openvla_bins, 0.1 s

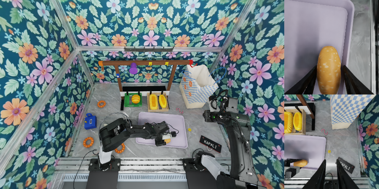R 400 128 730, -1 8 100, 100 1 1, 28. L 155 334 854, 48 54 69, 4 78 -63, 60. Camera 901, 1 -63 -78

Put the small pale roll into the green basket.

128 128 128 128 128 128 76 128 128 128 128 128 128 162
